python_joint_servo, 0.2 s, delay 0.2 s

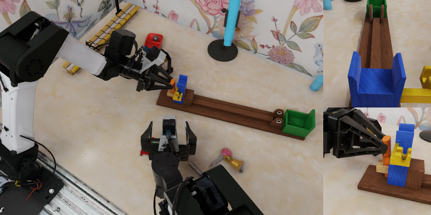R joints 59 116 34 74 28 3, 299 38 83, 85 51 -13, 51 -86 2, 93. L joints -5 119 59 27 66 30, 430 117 83, 27 -93 -23, -96 -28 2, 23. Camera -7 -140 714, 46 30 -83, 54 -84 -1
right.servo_j([1.036, 2.023, 0.587, 1.288, 0.485, 0.056])
right.gripper.move(0.093)
left.servo_j([-0.079, 2.083, 1.035, 0.468, 1.148, 0.515])
left.gripper.move(0.023)

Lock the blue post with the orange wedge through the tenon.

left.servo_j([-0.079, 2.084, 1.036, 0.471, 1.145, 0.527])
left.gripper.move(0.047)
